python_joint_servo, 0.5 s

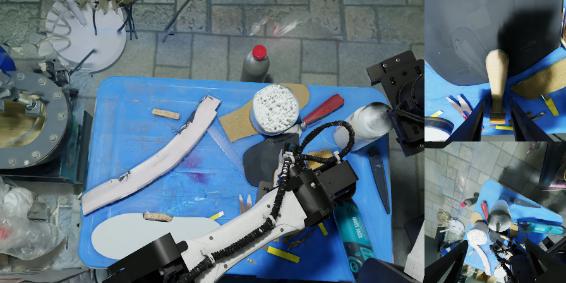R joints -11 117 126 -90 0 53, 402 -305 220, 14 -3 -99, -88 -45 -11, 94. L joints -58 138 114 -66 0 -52, 246 -161 15, -1 1 -100, -10 -100 -1, 40. Camera 204 -33 826, 20 1 -98, 7 -100 0
right.servo_j([-0.186, 2.049, 2.195, -1.576, 0.002, 0.916])
right.gripper.move(0.094)
left.servo_j([-1.006, 2.412, 1.984, -1.155, 0.003, -0.910])
left.gripper.move(0.040)

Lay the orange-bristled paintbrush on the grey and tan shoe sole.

right.servo_j([-0.186, 2.047, 2.195, -1.576, 0.002, 0.916])
left.servo_j([-1.005, 2.416, 1.987, -1.150, 0.003, -0.908])
left.gripper.move(0.023)
